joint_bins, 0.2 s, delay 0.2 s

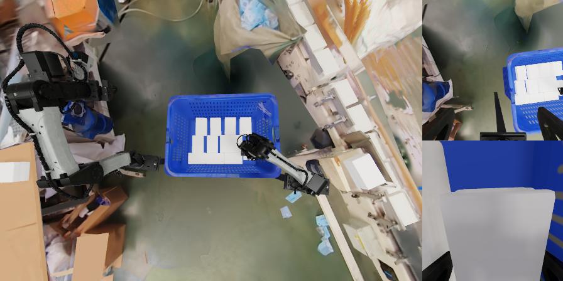R joints 60 190 84 19 9 54, 162 -202 451, 16 -4 -99, 9 -99 5, 93. L joints 13 77 98 -85 7 11, 271 475 1177, 46 -1 -89, 0 -100 2, 94. Camera 59 -3 1757, 11 8 -99, 13 -99 -6

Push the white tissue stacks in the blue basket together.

116 113 121 121 125 90 255 128 128 128 128 128 128 255
